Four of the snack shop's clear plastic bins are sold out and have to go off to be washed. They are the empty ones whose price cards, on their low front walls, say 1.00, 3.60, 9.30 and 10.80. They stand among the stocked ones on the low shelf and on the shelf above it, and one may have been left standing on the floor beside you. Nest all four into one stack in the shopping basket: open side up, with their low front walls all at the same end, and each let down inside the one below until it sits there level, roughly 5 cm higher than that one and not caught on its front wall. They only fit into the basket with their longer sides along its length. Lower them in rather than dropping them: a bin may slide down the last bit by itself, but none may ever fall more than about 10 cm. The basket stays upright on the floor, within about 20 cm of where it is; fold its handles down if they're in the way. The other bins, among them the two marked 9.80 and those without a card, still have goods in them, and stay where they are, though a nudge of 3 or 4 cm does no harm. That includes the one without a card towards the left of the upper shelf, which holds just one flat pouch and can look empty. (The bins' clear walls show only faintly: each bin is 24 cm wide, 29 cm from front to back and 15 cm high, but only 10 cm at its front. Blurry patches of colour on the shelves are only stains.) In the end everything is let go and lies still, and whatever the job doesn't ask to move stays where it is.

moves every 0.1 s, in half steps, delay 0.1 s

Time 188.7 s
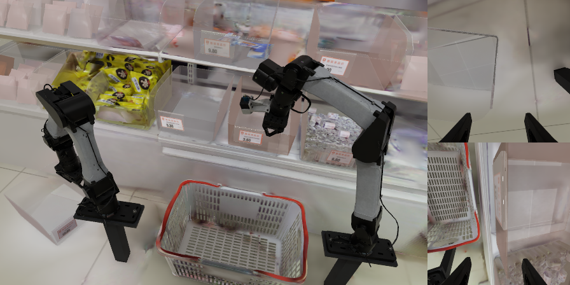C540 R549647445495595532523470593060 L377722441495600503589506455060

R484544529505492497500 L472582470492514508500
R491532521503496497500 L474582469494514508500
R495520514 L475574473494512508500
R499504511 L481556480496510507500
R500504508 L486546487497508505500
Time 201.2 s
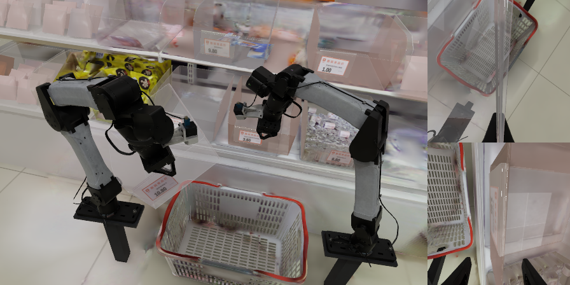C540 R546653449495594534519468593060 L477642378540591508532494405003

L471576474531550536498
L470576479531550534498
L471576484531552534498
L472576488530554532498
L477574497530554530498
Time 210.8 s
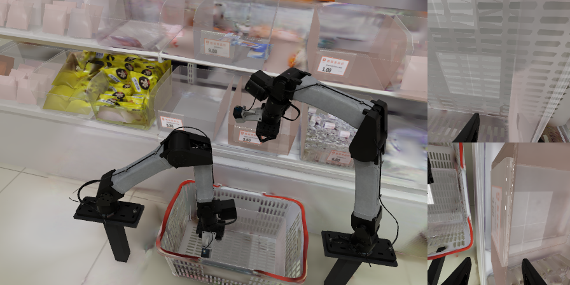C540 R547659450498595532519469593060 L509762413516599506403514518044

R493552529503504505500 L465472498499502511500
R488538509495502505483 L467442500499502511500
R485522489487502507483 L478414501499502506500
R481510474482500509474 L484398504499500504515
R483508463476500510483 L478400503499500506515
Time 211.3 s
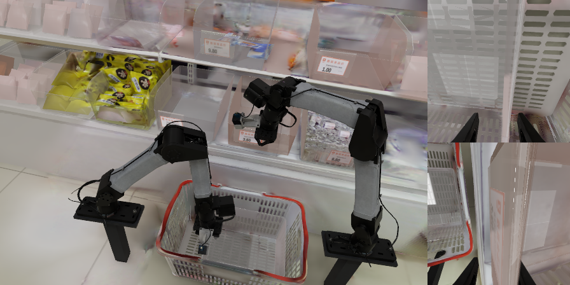C540 R546665451495596529521473594032 L508749413516599506403515518055

R483506457473502509475 L463408509500494510509
R484508444467500508483 L450414514501486512500
R479512431461500510490 L444416522501480512500
R481516422459498508500 L443414528500474510500
R484516428464498505489 L445414534502470510500
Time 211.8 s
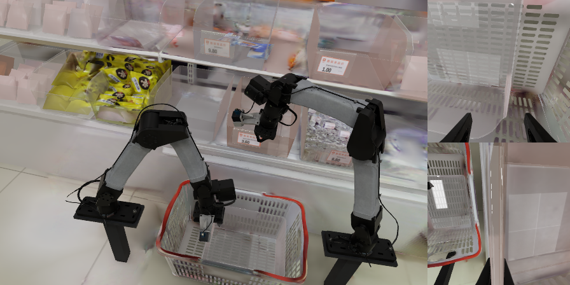C540 R544664448490597522524481595011 L506733415517598506402516510059

R486516433469496501489 L443416535504468509500
R490516441475496500495 L441418535504466507500
R494516458484496496500 L437422536504464507500
R495506462492496494500 L435422539504464507500
R494496460496496493500 L438422540506462507500
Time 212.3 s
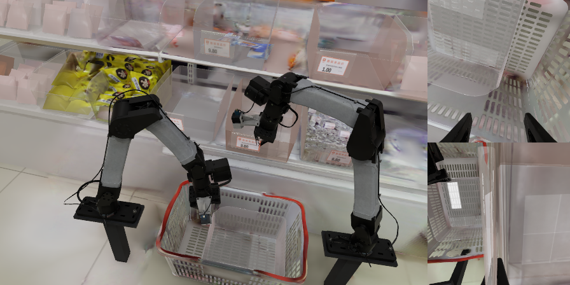C540 R543664443487598513525491596003 L502716421519598510403520490059

R491480455500496492497 L438424540505462505500
R493466454506494492497 L440422540505462503500
R496466466508494492497 L442422541505462503500
R501468487511496495497 L446420542504462501500
R505470505514498497497 L451416543506462499500
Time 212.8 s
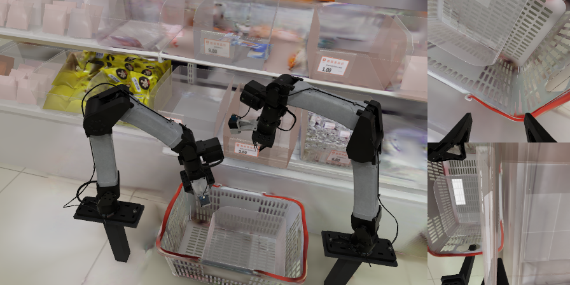C540 R541664434491599507523495597003 L494699429520597517409525467059

R505470513514498499498 L455414544505462497500
R506470515514500499498 L455412544505462497500
R506470515514500499498 L455414544505462497500
R504474516516500500498 L455416542505462497500
R500478518517500502498 L455416542507462494500
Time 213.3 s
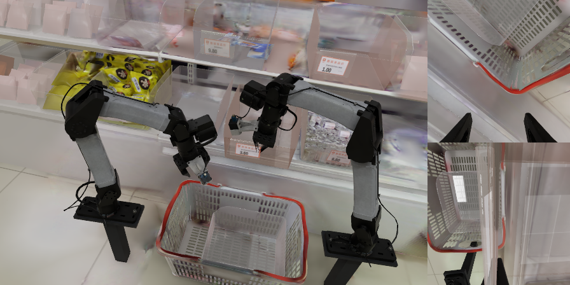C540 R542663433492600506523496597003 L490684436522595523420531449059

R497480521517500502498 L453416543507462494500
R497480523517500502498 L453414544506460492500
R497480523516500504498 L454414546508460492500
R497482521514500505498 L456414546508460492500
R496484517512500505498 L454416546508460492500
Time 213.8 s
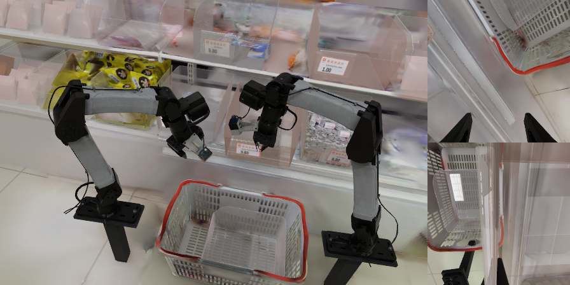C540 R542662434494599510522492597003 L485669444524592531437539433059

R495484512508500506498 L454418546508460490500
R496486507505500505498 L452418549509460487500
R499486504503500505498 L452420549509460487500
R500488502 L455424552509460487500
R500492500 L459434551509462487500
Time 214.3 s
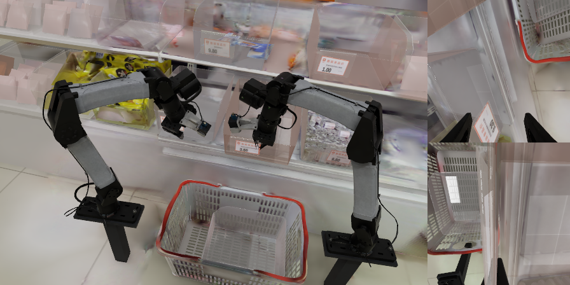C540 R542661435492599513522489597003 L480654453525588540459547422059

L463450544508468492500
L473476540507474494500
R498506500 L480492538505480497500
R498506500 L485502539506484499500
R498506500 L491504539506486499500
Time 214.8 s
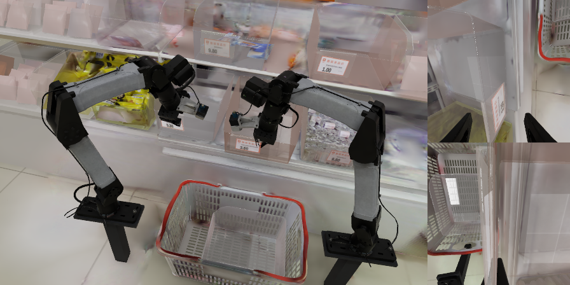C540 R542660435491599514522489597003 L477649461523586546475551417059

R498506500 L494504532506490499500
R498506500 L496508526506492501500
R498506500 L495512522504494501500
R500506500 L495518520505496503500
R500506498 L495520520503496503500
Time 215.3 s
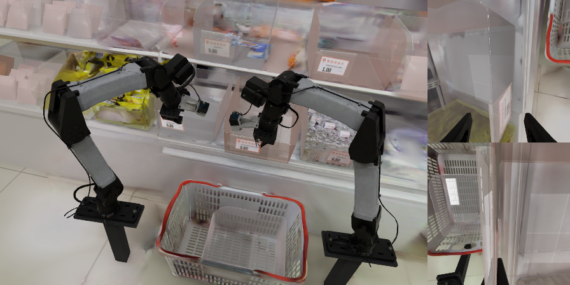C540 R542660435491599514522488597003 L477650464523585547478552417059

R500506498 L494516518
R500506498 L493510514
R500506500 L493508512
R500506498 L492506508
R500506498 L490506509
